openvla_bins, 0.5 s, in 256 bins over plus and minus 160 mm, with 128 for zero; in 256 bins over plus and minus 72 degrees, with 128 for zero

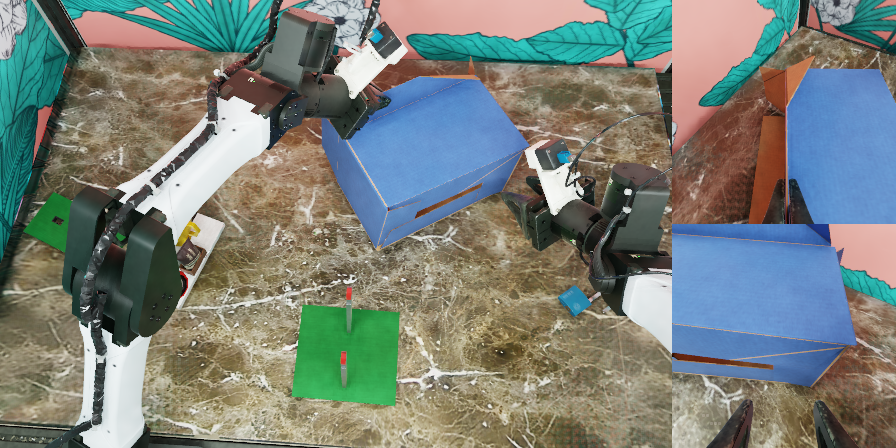R 268 -49 835, -45 -45 77, 85 -48 21, 42. L 66 -180 833, 73 -10 67, 46 80 -38, 3. Camera 873, -2 -42 -91

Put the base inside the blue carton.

63 170 78 121 122 89 116 129 124 125 130 129 127 0
